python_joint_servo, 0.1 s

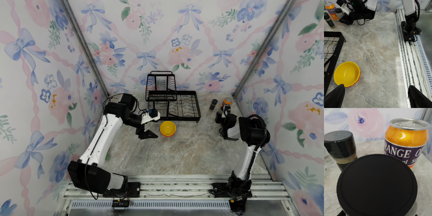R joints -8 123 47 58 0 0, 506 -375 44, 94 -13 -31, -14 -99 0, 53. L joints -12 80 85 -78 53 69, 228 117 294, -1 -81 -58, -100 0 1, 85. Camera -119 83 882, 63 0 -78, 0 -100 0
right.servo_j([-0.140, 2.147, 0.826, 1.014, 0.005, -0.004])
right.gripper.move(0.053)
left.servo_j([-0.215, 1.392, 1.480, -1.362, 0.921, 1.196])
left.gripper.move(0.085)

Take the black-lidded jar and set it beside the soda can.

right.servo_j([-0.139, 2.208, 0.822, 1.108, 0.003, -0.003])
right.gripper.move(0.013)
